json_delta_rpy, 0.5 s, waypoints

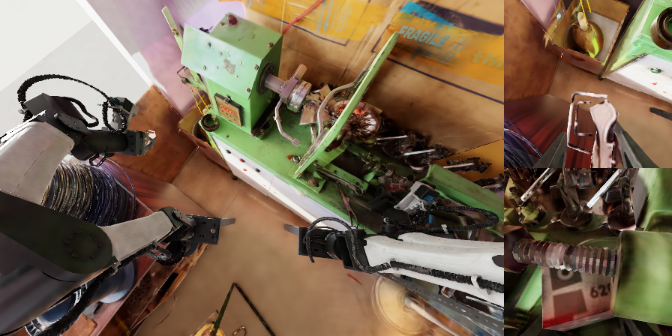R 182 -416 110, 87 -25 -43, -30 -95 -5, 56. L 252 389 207, 46 -4 -89, -9 -100 0, 50. Camera 57 -2 666, 28 8 -96, 10 -99 -5

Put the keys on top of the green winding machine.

{"right": {"position": {"x": -18.5, "y": 15.1, "z": -3.5}, "rotation": {"roll": 1.9, "pitch": 0.9, "yaw": 0.3}, "grip": 0.54}, "left": {"position": {"x": 0.1, "y": 0.3, "z": 0.0}, "grip": 0.46}}
